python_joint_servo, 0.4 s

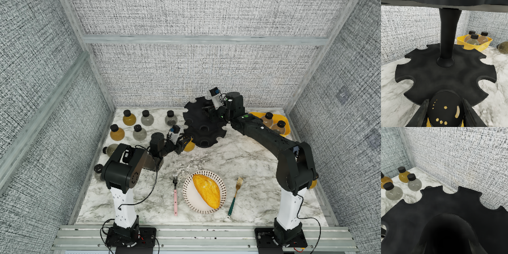R joints 25 113 94 -4 -15 -5, 518 -16 252, 69 61 -39, 66 -75 -1, 38. L joints -15 112 44 56 33 3, 431 87 121, 64 -75 -18, -75 -66 7, 41. Camera -126 66 888, 63 0 -77, 0 -100 0
right.servo_j([0.429, 1.966, 1.639, -0.076, -0.270, -0.094])
right.gripper.move(0.038)
left.servo_j([-0.267, 1.949, 0.762, 0.978, 0.576, 0.049])
left.gripper.move(0.041)

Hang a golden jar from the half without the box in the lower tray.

right.gripper.move(0.032)
left.servo_j([-0.336, 1.966, 0.767, 1.008, 0.444, 0.020])
left.gripper.move(0.036)
